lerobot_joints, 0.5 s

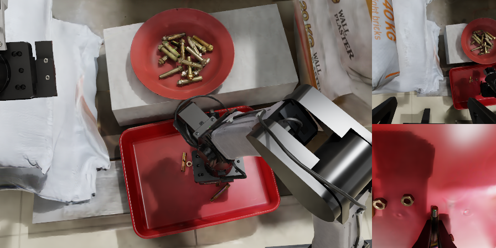R joints 40 113 46 -24 1 37, 205 -85 18, -1 -1 -100, 3 -100 1, 8. L joints -16 77 98 -84 -7 -14, 277 206 407, 47 1 -88, -1 -100 -1, 92. Camera 1 -13 907, 34 -1 -94, -7 -100 -1
{"right_j1.pos": 39.8, "right_j2.pos": 112.9, "right_j3.pos": 46.3, "right_j4.pos": -23.5, "right_j5.pos": 0.7, "right_j6.pos": 37.4, "right_grip.pos": 9, "left_j1.pos": -15.9, "left_j2.pos": 76.8, "left_j3.pos": 98.3, "left_j4.pos": -83.6, "left_j5.pos": -7.2, "left_j6.pos": -13.6, "left_grip.pos": 100}

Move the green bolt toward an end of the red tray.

{"right_j1.pos": 39.6, "right_j2.pos": 107.1, "right_j3.pos": 48.2, "right_j4.pos": -31.4, "right_j5.pos": 0.6, "right_j6.pos": 37.2, "right_grip.pos": 0, "left_j1.pos": -15.9, "left_j2.pos": 76.8, "left_j3.pos": 98.3, "left_j4.pos": -83.6, "left_j5.pos": -7.2, "left_j6.pos": -13.6, "left_grip.pos": 100}
